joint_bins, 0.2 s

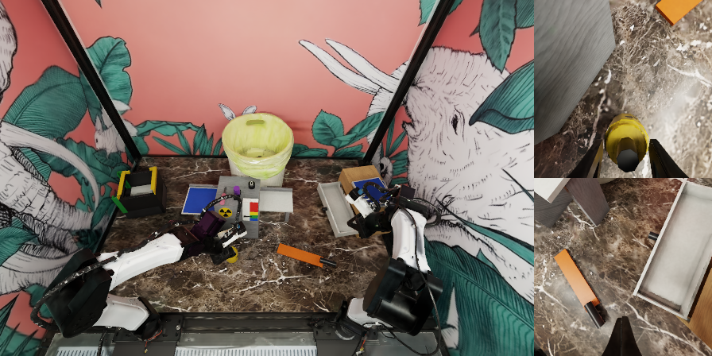R joints -27 81 66 -66 -34 -57, 281 -345 171, 38 43 -82, 56 -81 -16, 0. L joints -40 82 44 -23 8 17, 232 71 72, 25 -43 -87, -87 -50 0, 42. Camera -122 -35 904, 63 -3 -77, -1 -100 3

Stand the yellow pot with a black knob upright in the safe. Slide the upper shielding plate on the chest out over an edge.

129 137 150 122 131 161 0 128 128 128 128 128 128 115
